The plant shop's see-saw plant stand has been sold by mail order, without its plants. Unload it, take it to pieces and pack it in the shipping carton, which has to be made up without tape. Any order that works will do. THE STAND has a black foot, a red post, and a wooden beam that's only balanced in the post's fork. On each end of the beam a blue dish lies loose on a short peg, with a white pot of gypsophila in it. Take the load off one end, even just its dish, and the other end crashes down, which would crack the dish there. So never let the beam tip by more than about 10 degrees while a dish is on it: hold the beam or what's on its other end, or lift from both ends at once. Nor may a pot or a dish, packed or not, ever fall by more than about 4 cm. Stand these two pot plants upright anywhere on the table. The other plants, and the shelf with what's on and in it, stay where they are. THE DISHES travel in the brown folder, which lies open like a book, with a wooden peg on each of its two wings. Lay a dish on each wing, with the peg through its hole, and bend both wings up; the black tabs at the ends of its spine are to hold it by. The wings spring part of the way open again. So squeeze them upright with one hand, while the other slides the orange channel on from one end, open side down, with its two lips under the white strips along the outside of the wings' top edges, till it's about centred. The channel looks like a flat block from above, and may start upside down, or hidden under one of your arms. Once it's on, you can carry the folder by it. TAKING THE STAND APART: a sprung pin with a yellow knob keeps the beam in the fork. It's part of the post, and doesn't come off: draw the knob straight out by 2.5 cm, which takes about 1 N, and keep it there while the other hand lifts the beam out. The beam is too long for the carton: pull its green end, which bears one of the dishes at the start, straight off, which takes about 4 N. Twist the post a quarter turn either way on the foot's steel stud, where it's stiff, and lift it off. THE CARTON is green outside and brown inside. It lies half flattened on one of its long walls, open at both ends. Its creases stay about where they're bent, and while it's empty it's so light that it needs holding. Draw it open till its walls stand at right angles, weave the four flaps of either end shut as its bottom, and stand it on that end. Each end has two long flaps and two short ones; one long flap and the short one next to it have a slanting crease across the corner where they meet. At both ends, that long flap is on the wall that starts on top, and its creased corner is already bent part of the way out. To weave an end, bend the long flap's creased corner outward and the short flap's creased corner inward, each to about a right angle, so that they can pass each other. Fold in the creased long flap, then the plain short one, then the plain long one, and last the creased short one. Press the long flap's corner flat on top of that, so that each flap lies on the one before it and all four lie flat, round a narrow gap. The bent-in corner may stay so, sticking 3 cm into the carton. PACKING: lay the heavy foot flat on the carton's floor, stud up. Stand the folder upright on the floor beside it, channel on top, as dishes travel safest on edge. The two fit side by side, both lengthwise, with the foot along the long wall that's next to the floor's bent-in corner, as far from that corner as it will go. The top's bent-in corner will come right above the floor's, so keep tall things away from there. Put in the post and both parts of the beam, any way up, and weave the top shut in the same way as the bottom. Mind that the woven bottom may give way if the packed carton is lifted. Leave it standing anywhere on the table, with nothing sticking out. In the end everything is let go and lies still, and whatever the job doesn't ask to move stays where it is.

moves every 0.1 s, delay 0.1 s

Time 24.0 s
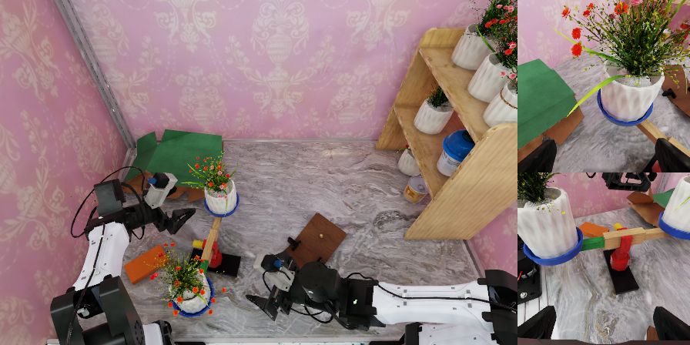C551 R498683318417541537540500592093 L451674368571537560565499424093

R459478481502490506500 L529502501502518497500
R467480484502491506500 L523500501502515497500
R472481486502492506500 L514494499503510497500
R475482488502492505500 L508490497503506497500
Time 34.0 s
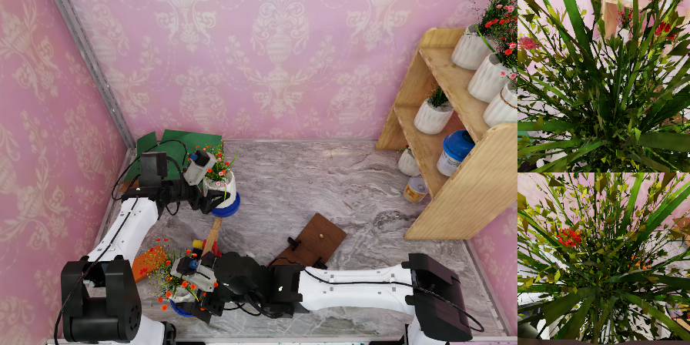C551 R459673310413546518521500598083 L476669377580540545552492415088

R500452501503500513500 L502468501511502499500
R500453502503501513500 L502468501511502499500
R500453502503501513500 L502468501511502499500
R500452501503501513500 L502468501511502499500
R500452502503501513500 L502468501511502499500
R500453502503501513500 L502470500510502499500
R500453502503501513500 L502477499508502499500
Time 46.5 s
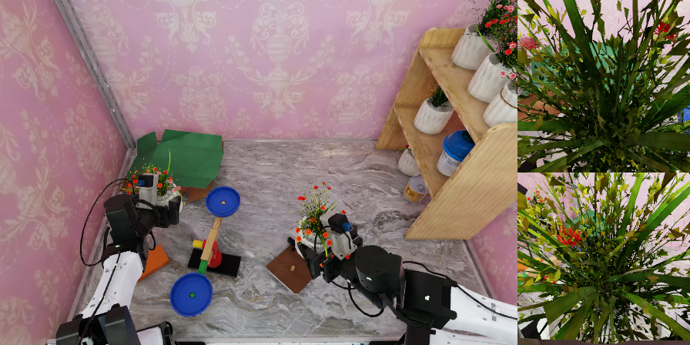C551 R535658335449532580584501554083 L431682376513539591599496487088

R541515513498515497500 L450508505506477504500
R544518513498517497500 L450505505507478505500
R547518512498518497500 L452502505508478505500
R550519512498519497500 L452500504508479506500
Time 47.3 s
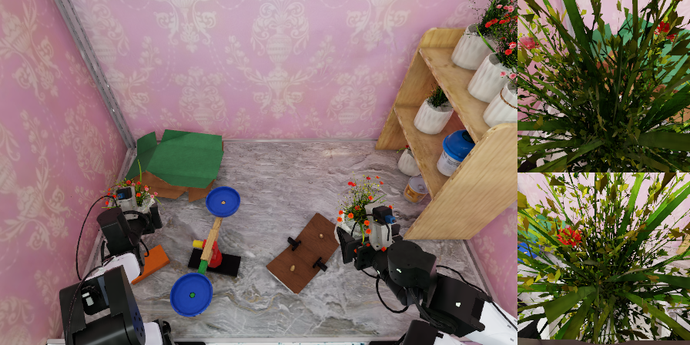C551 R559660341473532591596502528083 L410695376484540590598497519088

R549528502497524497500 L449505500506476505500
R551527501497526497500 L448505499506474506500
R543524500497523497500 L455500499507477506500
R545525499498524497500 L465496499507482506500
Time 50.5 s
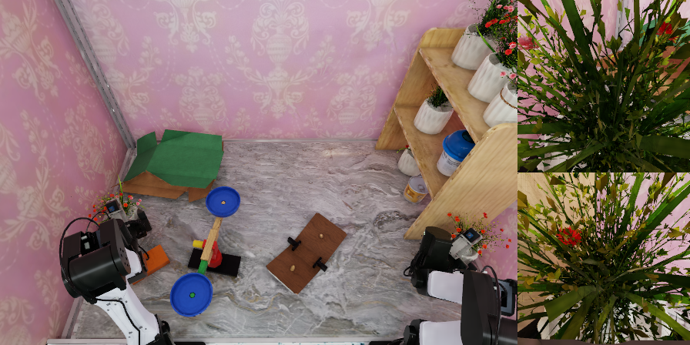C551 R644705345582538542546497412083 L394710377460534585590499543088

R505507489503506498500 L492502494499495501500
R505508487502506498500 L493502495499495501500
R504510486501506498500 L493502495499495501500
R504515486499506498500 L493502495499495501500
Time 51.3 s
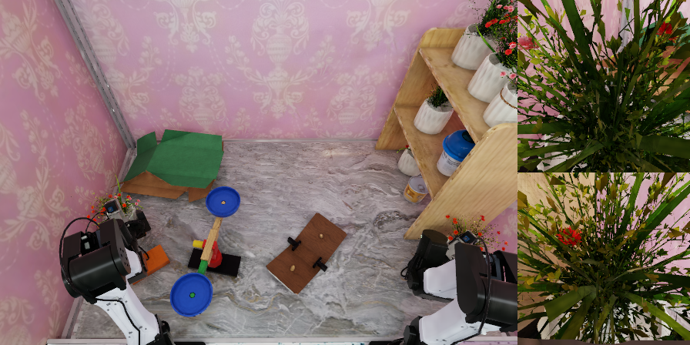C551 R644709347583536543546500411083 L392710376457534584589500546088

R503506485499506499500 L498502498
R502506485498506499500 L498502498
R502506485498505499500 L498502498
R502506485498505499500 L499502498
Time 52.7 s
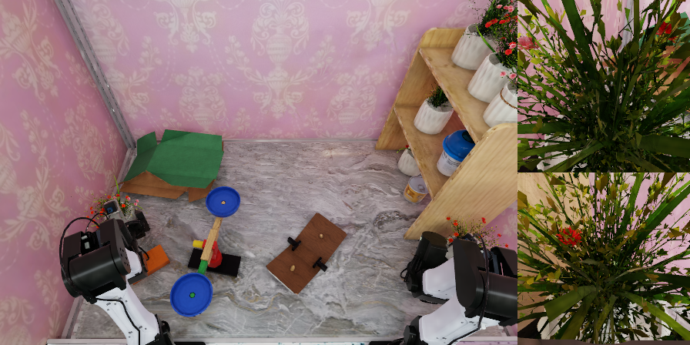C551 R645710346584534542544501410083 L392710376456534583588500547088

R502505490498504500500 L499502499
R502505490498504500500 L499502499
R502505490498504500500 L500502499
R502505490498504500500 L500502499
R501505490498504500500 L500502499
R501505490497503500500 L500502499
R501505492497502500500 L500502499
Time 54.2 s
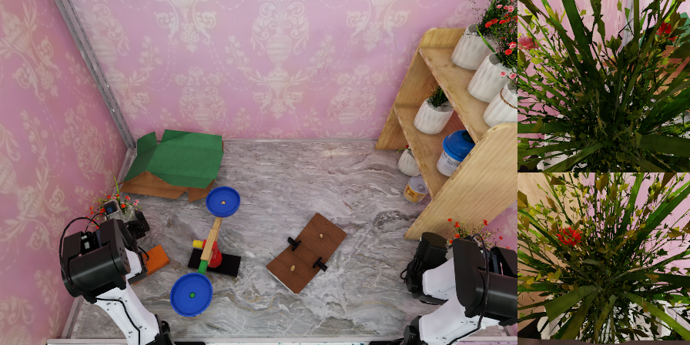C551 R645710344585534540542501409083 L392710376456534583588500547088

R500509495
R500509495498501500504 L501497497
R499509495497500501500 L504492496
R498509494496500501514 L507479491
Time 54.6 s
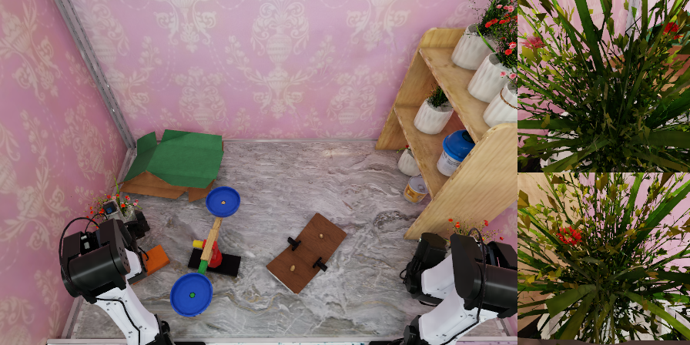C551 R646710344586532539541502409083 L391710376455534582588500548092

R498509494495500501500 L509465488
R495503493495500501507 L510456487
R493499492494499502500 L511460485
R487486490494499502500 L513462481496501497500
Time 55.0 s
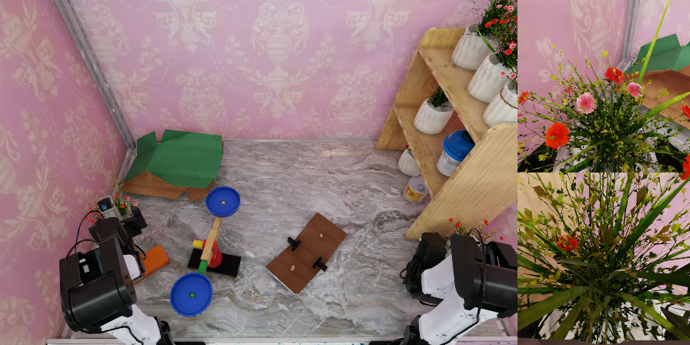C551 R646707344587530539540504408092 L393694372454528584588500548092

R483479488493499503500 L515460478494502496500
R480479486490499503500 L518457480492503496500
R482483484486500504500 L520455484491504496500
R482488482483500504500 L528475493487507495500
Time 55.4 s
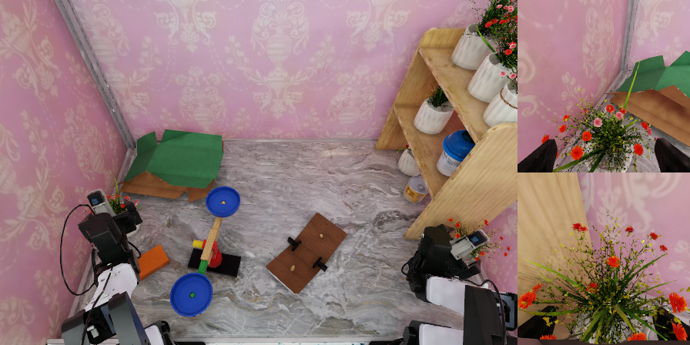C551 R641691344587525543541512409092 L396676366453527584588501548092

R483488481482500504500 L536497498482509494500
R483486481482500504500 L542511502479511494500
R488496483483500503500 L531512500483508495500
R484496482483499502500 L532501500485508497500
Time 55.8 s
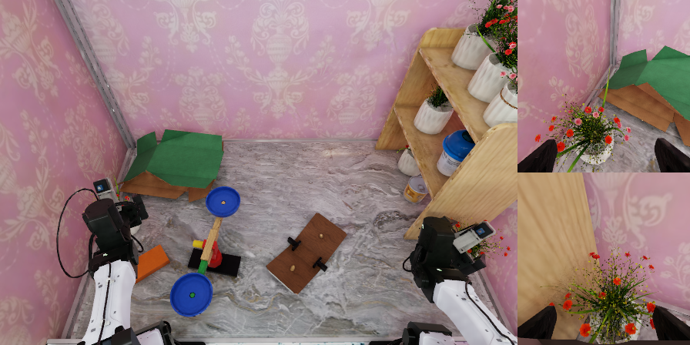C551 R637681343586527543541511410092 L405674367461540583591503541092

R479495482483497502500 L537495502486509497500
R477489484485495501500 L540490505487511498500
R472493484486492500500 L542490505486511497500
R467505482483489499500 L541494503483510497500
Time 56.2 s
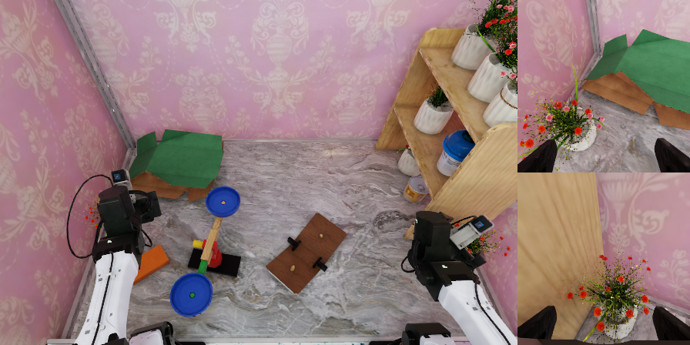C551 R630674341584530546545508411092 L416673369470551581595506531092

R467512483482488499500 L541495502484510497500
R466511483483488498500 L541494500484509497460
R465508482484488497500 L540495498483508497460
R465507483485488496500 L540495498484508497460
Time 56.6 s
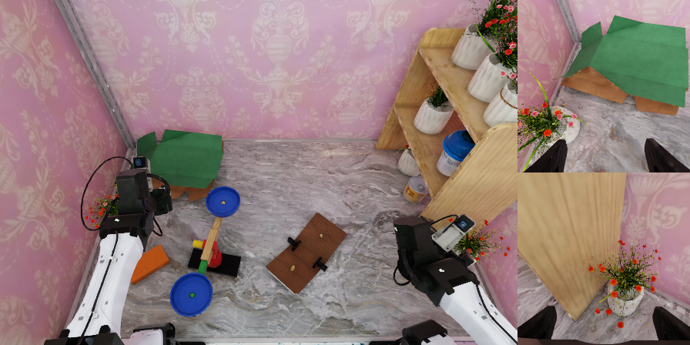C551 R615673340573535559562503421092 L430670373481564575598510517053

R467507481485488495500 L538495498484508497477
R469507480485489494500 L537497496484508497487
R469504479487489493500 L536497496484508497500
R470501480488489493500 L535499495484509496500
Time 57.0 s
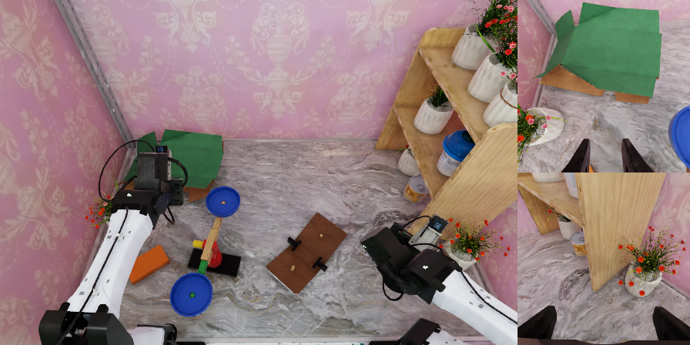C551 R599674339561541568575498434092 L442669376489574566599510505031

R472499480489489492500 L534500494483509496500
R474498481489489492500 L534501494483510496500
R488498484490494492500 L527501492487507496500
R487499485489493491500 L525504490487508496500
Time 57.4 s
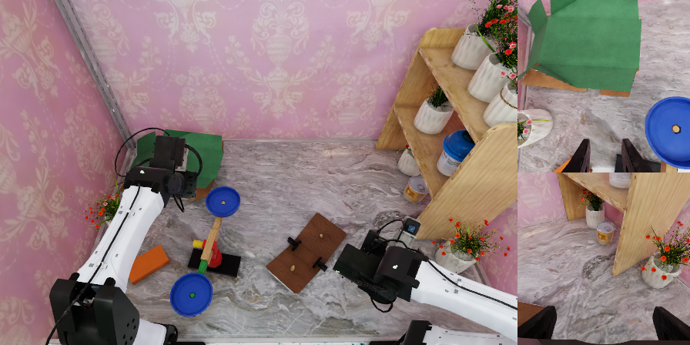C551 R586674337551543574584495445092 L449669378494581558599510497031

R482500485488491491500 L525506490486508496500
R470499485487486490500 L529506494485510496500
R482500486488490490500 L525504493488509496500
R483500487488491489500 L522508490487509496500
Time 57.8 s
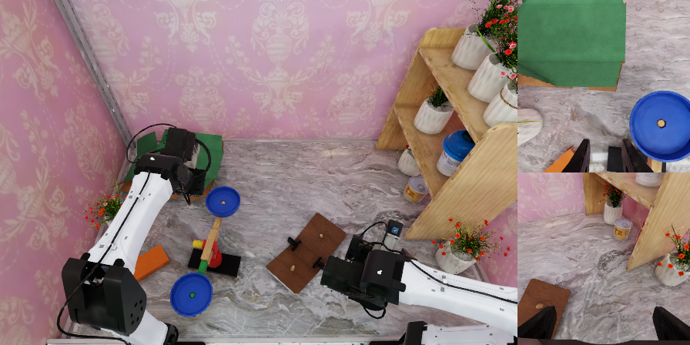C551 R575673335542546579590494456092 L455672379498587548599508489031

R480500487488489489500 L520511489486510496500
R470499486488486489500 L523513491485512496500
R481501488489489488500 L520511491488510496500
R481502489489489487500 L516504489492508497500
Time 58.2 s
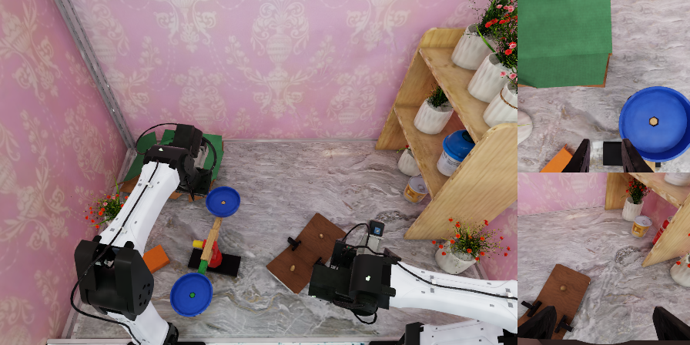C551 R562671333531549581595493469092 L459677379503593537598504481031

R478502489489487487500 L512497488495505497500
R468501488489483488500 L510493490497504497500
R478502490490487488500 L510493491497503497500
R478503490490487487460 L510493492498503497500
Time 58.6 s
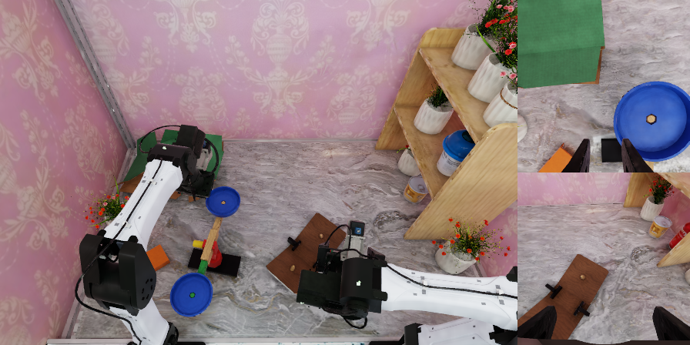C551 R553670332522552582597491480092 L460678378504594534598504479031

R474503490490485487460 L509493492498503497500
R465503489490482487474 L509494492498503497500
R462503488490480487477 L509494492498503497500
R461505489490480487480 L509494492498502497500
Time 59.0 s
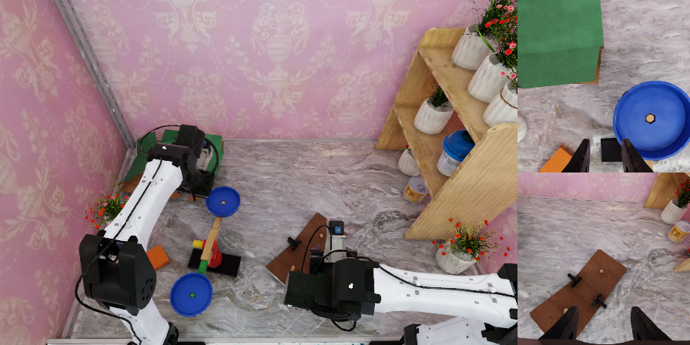C551 R541669331511555583599490493045 L460678378505594534598503478031

R462506488490480487491 L509494492498502497500
R461506488490479488500 L509494492498502497500
R460507488490478488500 L509494492498502497500
R462508488490479488500 L509494492498502497500
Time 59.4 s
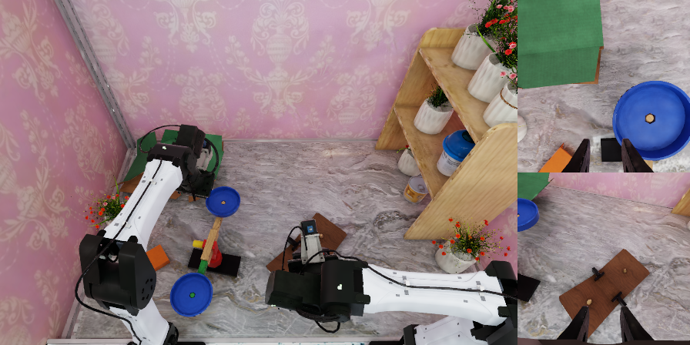C551 R528668329499559581599487511031 L460678378505594534597503478031

R460509488490478488500 L508494494498502498500
R458510486490477488500 L505494496
R462511486491478489500 L502497497
R461512485491476490500 L500500497
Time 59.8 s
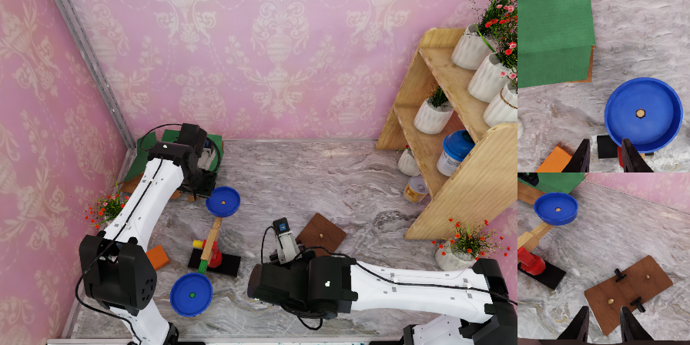C551 R514667328486564576595486529031 L462677377507594533597501476031

R460513485490475490500 L500500498
R465513486491477490500
R463514487491476491500
R461516486490475490500
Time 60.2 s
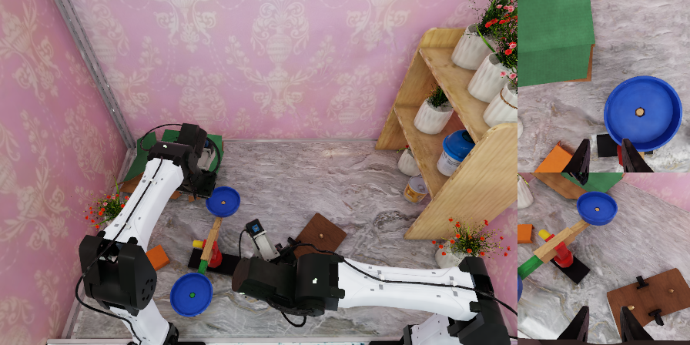C551 R501666326472568568587487548031 L462677376507594532597501476031

R468515487491478491500
R466517487491476491500
R466519486490474491500
R461520486489471492500
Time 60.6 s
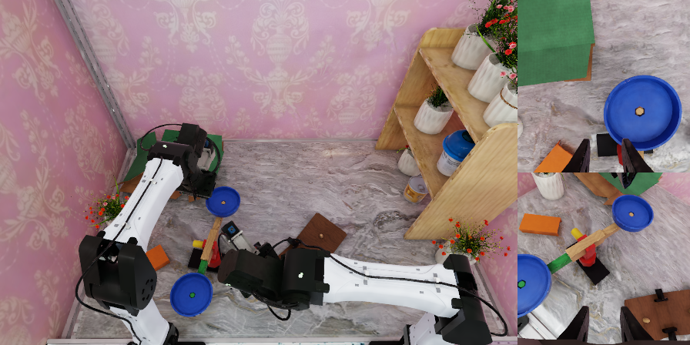C551 R490667324462572558576488564031 L462676376507594532597501476031

R462522485489470492500
R474521485491475493500
R479521484491476493500
R482520484491478493500
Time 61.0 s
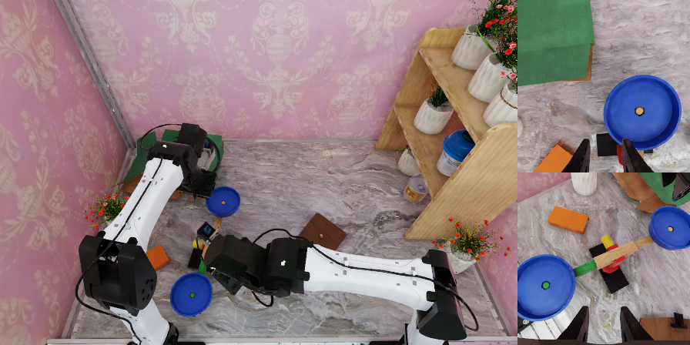C551 R478670323451576543558492581031 L462676376507594532597501476031

R482520485491479494500
R487520486492482494500
R491521486493483494500
R492519487493484494500
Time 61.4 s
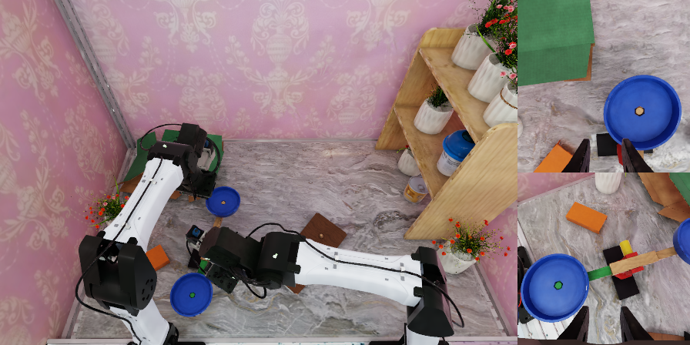C551 R473672322447578533547495588031 L462676376507594532597501476031

R492518488493485495500
R492518488493486495500
R493520488493486494500
R493519487493486494500
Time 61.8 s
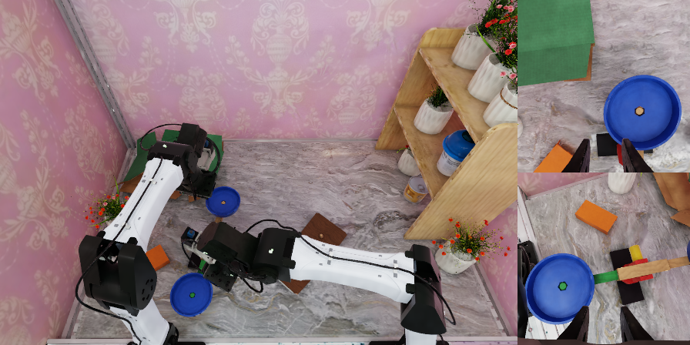C551 R470673322444579526538497592031 L462676376507594532597501476031

R496518488494488494500
R500517488494491494500
R503516488495493494500
R503515489495494494500
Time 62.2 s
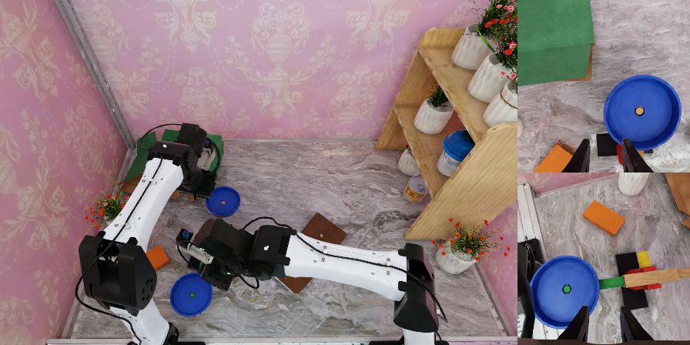C551 R469674322443579522533498594031 L462676376507594532597501476031

R504515490495495494500
R503515490495495494500
R504515490495495494500
R504515490495495494500
R504516490495495494500
R504516490495495494500
R504516490495495494500
R504516490495495494500
R504516490495496494500
R504515492496496494500
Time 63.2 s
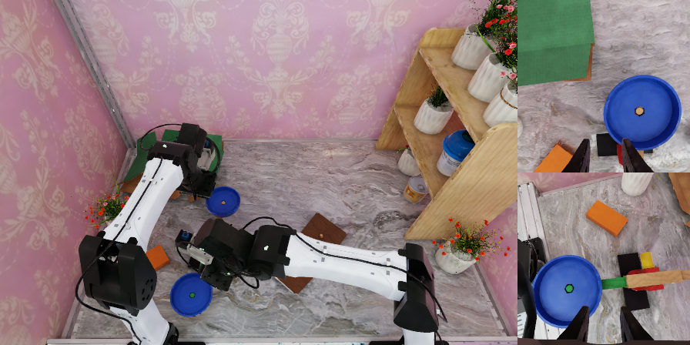C551 R468674321443579520532498595031 L462676376507594532597501476031

R504511494497497495500
R503507495498498497500
R503505496498499497500
R503505496498499498500
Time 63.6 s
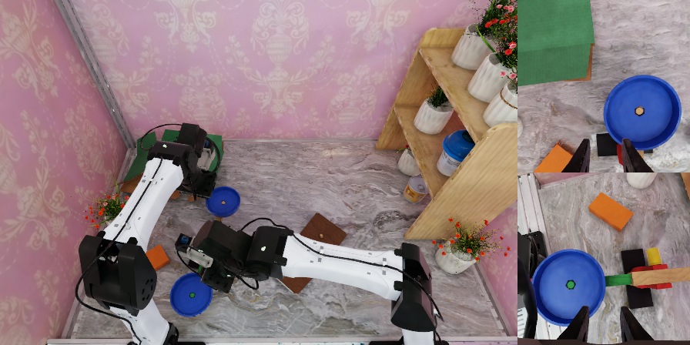C551 R469677320445581518530499595031 L462676376507594532597501476031

R503505496498499498500
R503505496498499498500
R503505497498499498500
R503505497498499498500
R503505497499499498500
R503505497
R503504498
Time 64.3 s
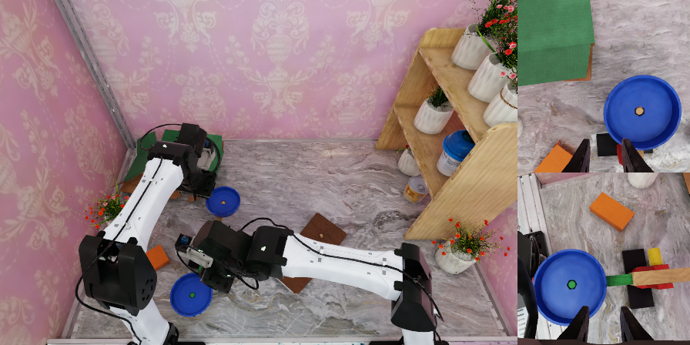C551 R469677320445581517529500596031 L462676376507594532597501476031

R503505498
R503505498
R503505498
R503505498
R503504498
R503504498
R503504498
R503504498
R503504498
R502504498
R502504498
R502504498
R502504498
R502504498
R502504498
R502503499
R502503499
R501503499
R501502499
R501502499
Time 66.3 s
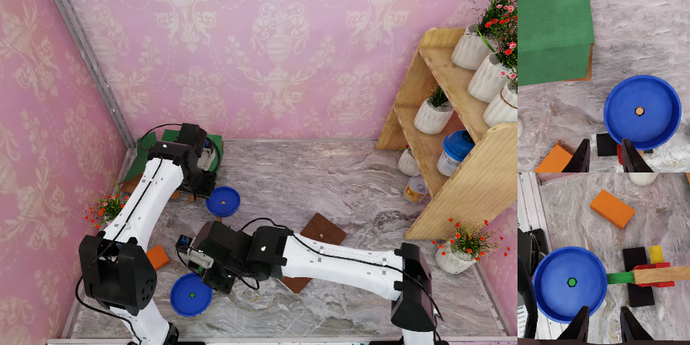C551 R469677319445582517529500596031 L462676376507594532597501476031

R493508503 L501508504
R486512507 L502515508
R486512507 L502515508
R484509508500501501500 L502519507500500500495
R484501508 L501520505500500500495
R482497509501501504500 L501520505
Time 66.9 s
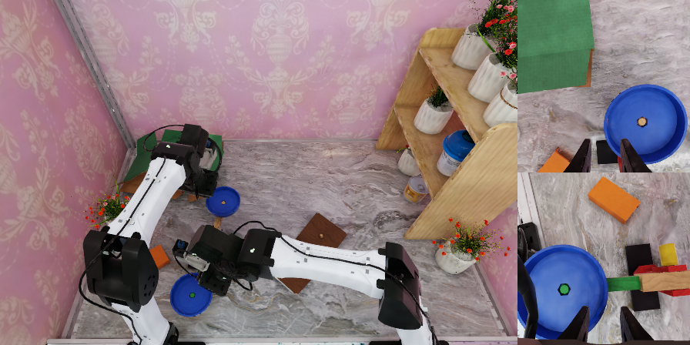C551 R467684320449585516529500596031 L463680379507594533597501476026

R485496508501501504500 L501516504
R489498506501501504500 L500515503
R491499505501501503500 L500514501
R491499505501501504500 L500514499
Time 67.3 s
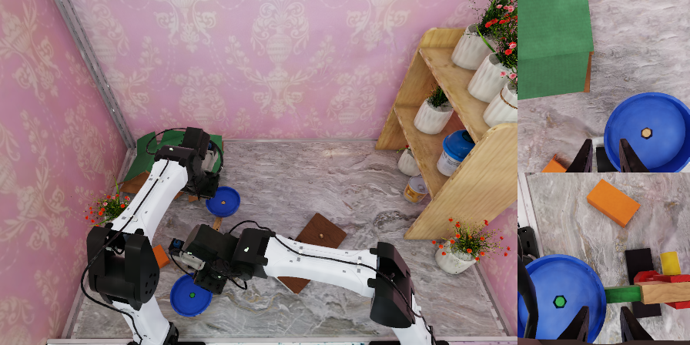C551 R465685321449584516529500596031 L463683380508594533597501476026

R492503504501501503500 L499515499
R493505504 L499515499
R495509503 L499516498
R496508503 L499513498
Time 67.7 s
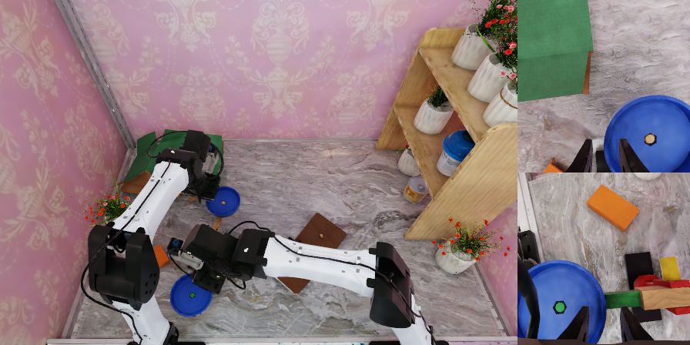C551 R463686322447583516529500596031 L463686381508594534597501476026

R496505503 L499510498
R496501503 L499507498
R496501503 L499507497
R497502503 L499508497
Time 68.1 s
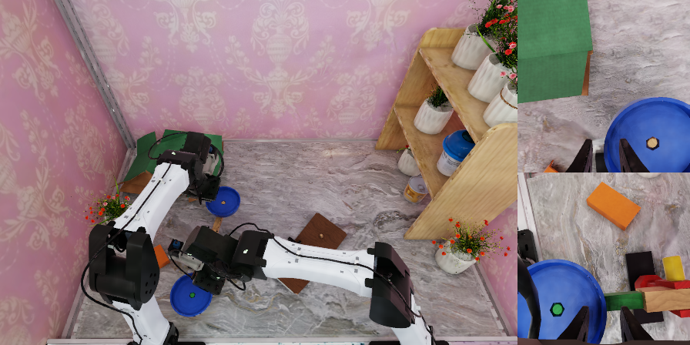C551 R463687322447583516529500596031 L463686381508594534597501476026

R497501503 L499508497
R497501503 L499508496
R497501503 L499508496
R497501503 L499508496
R497501503 L499508496
R497501503 L499508496
R497501503 L499506497
R498502502 L499503499
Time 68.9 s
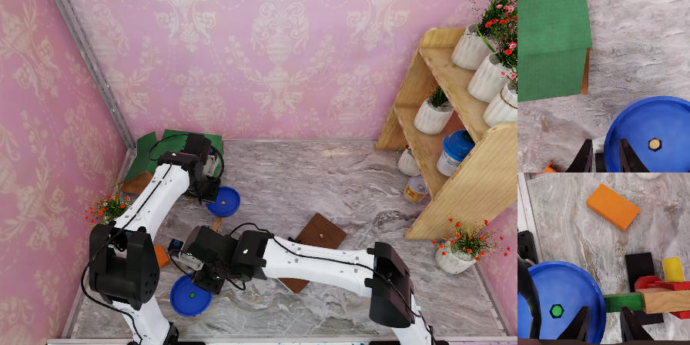C551 R463687322446583517529500596031 L463688380507594533597501476026

R499502501
hold
hold
hold
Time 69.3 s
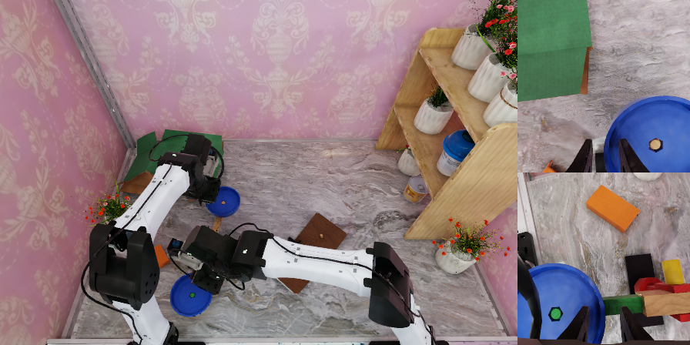C551 R462687322446583517529500596031 L463688380507594533597501476026

R500501501500500500470 L500501499499499500474
R500501501500500500470 L500500499499499500474
R500501501500500500489 L500500500499500500491
hold
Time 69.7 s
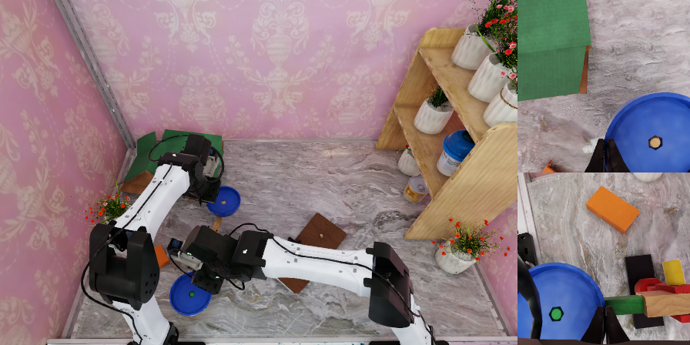C551 R462687322446582517529500596004 L463688380508594533597500476005

hold
R501501500
R502502500
R502502500
R502502500
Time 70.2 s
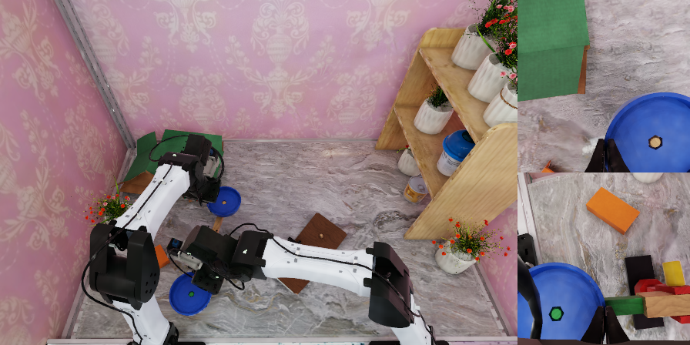C551 R462687322445582517529500596004 L463689380508594532597500475005

R502502500
R502502500
R502501500
R502502500
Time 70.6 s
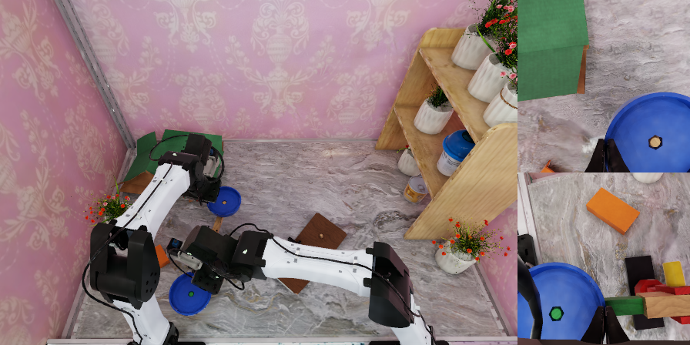C551 R462687323445582517529500596004 L463688380508595532597500475004

R502502500
R502501500
R502502500
R502502500
R502501500
R502501500
R502501500
R502501500
R502501500
R502501500
R502501500
R502501500
R502501500
R502501500
R502501500
R502501500
R502501499
R502501499
R502490499 L500489500
R502479499 L500478500
R505469498 L500470496
R505460498 L501468490
R509457496501500503497 L500471481
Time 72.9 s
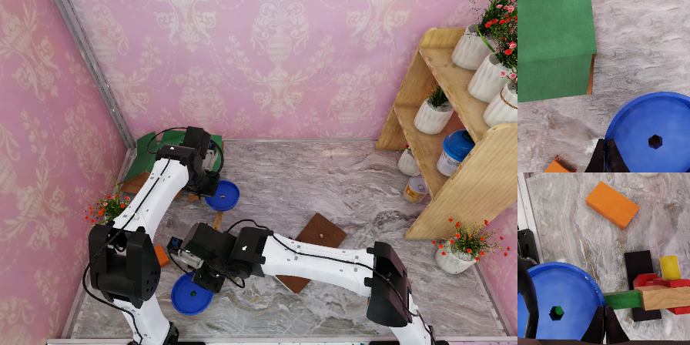C551 R464684322449585515529500596004 L462681382506594534597503476004

R513453495501500504497 L499470475498500498496
R509456496501500505497 L500475479
R505458497502500507497 L501479484501501497496
R500460498503500509497 L503484489501501496496
